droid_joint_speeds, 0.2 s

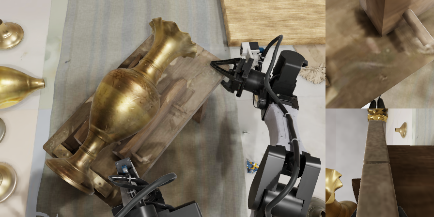R joints -17 116 84 6 -81 63, 493 -165 245, 42 90 -6, 1 -7 -100, 32. L joints -70 74 75 -88 -39 -90, 167 37 236, 61 17 -77, 34 -94 6, 0. Camera 4 -3 970, 45 -3 -89, -1 -100 3

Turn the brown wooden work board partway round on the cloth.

[-0.11, -0.25, -0.26, -0.26, -0.08, -0.25, 1.00, 0.32, -0.19, -0.08, 0.05, 0.01, 0.33, 1.00]
